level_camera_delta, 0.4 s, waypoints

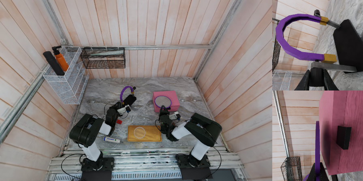R 200 773 463, 11 14 99, 1 99 -14, 6. L -139 785 503, 16 21 96, 35 90 -26, 23. Camera 895, -1 78 63, 100 1 0

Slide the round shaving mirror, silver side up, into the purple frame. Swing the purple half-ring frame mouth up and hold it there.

R500473500502500502494 L499501499490500487477
